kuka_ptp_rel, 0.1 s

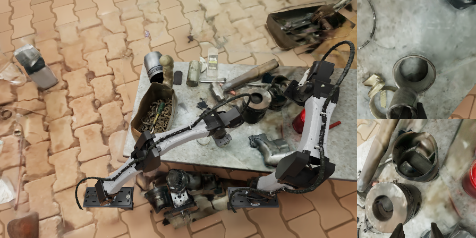R joints -22 88 94 -62 -5 13, 361 -446 234, 54 -13 -83, -50 -84 -19, 29. L joints -65 140 136 -67 -2 -2, 241 -180 76, 17 -29 -94, -89 -46 -2, 9. Camera -123 6 951, 46 0 -89, 0 -100 0

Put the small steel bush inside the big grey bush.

R: PTP_REL {A1 0.51, A2 -0.29, A3 -0.06, A4 -0.23, A5 0.37, A6 0.22}
R: GRIP(28.6)
L: PTP_REL {A1 -0.01, A2 0.06, A3 0.15, A4 -0.06, A5 0.04, A6 0.08}
L: GRIP(0.0)
